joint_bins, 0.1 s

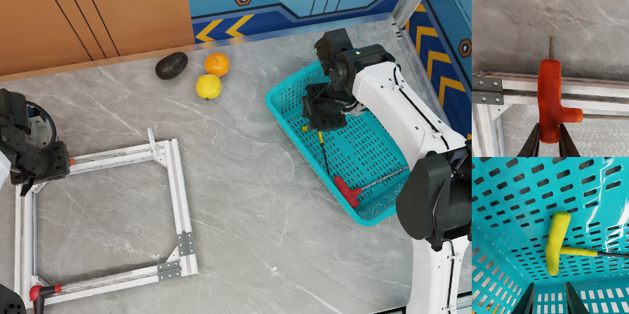R joints 5 134 116 -67 -9 93, 474 -236 46, 9 18 -98, -100 -2 -9, 31. L joints 2 126 107 -63 0 0, 462 323 65, 15 1 -99, 4 -100 -1, 20. Camera 160 7 774, 34 -8 -94, -20 -98 1

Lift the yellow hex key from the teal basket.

128 129 128 129 128 128 85 128 128 127 129 128 128 0
